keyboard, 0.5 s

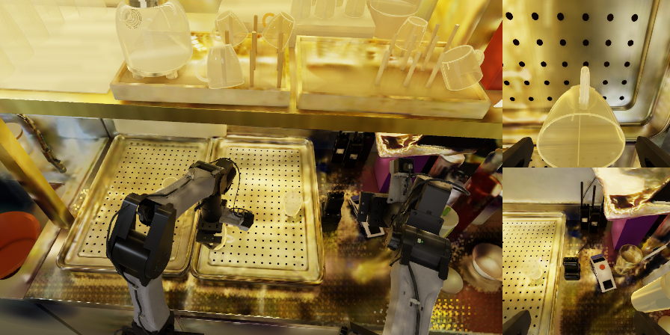R 306 596 438, 9 56 83, 99 0 -11, 92. L -104 825 487, -1 100 -3, -7 -3 -100, 92. Camera 940, 0 74 67, 100 -1 0

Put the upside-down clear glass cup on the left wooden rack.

-
